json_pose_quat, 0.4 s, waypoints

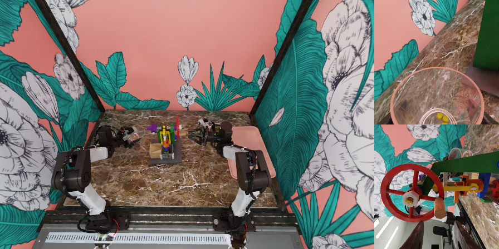R 368 -86 219, 10 99 0, -1 0 -100, 38. L 442 241 116, 70 -62 -34, -71 -58 -40, 79. Camera -122 -60 910, 63 -1 -78, 1 -100 2
{"right": {"position": [0.368, -0.086, 0.219], "rotation": [0.706, -0.706, 0.038, -0.034], "gripper": 0.038}, "left": {"position": [0.442, 0.241, 0.116], "rotation": [0.083, 0.685, -0.449, 0.567], "gripper": 0.079}}

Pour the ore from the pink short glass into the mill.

{"left": {"position": [0.386, 0.217, 0.133], "rotation": [0.007, 0.659, -0.538, 0.526], "gripper": 0.072}}
